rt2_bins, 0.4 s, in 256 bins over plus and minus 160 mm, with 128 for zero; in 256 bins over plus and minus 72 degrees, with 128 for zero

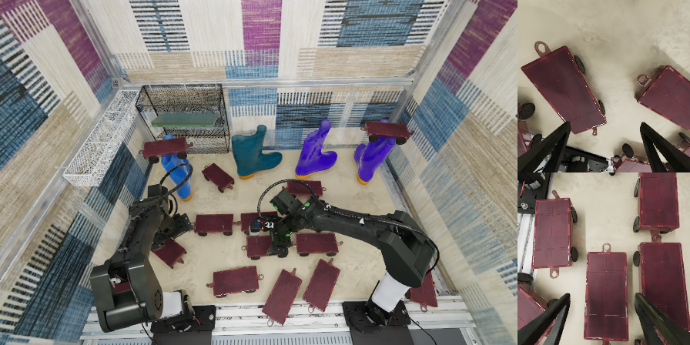R 216 32 90, -7 56 -83, 100 7 -3, 86. L 240 357 94, 10 1 -99, 52 -85 4, 92. Camera -114 57 879, 63 0 -78, -2 -100 -2

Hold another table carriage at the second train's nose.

0 129 128 128 128 128 128 19 129 160 128 126 132 152 0
